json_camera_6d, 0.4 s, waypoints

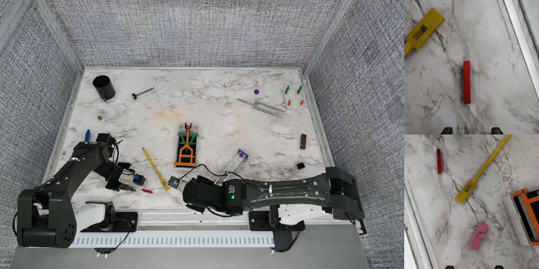R -50 186 806, -55 2 84, 36 -90 26, 30. L -252 191 885, 46 56 69, -29 83 -48, 29. Camera 923, 2 -48 -87
{"right": {"position": [-0.050, 0.186, 0.806], "rotation": [-0.753, -0.444, -0.485, 0.363, -0.896, 0.257], "gripper": 0.030}, "left": {"position": [-0.252, 0.191, 0.885], "rotation": [0.835, -0.019, -0.549, -0.295, 0.828, -0.477], "gripper": 0.029}}

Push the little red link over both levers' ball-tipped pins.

{"right": {"position": [-0.050, 0.186, 0.807], "rotation": [-0.754, -0.444, -0.484, 0.362, -0.896, 0.257], "gripper": 0.029}, "left": {"position": [-0.230, 0.210, 0.912], "rotation": [0.840, -0.027, -0.542, -0.271, 0.844, -0.463], "gripper": 0.028}}
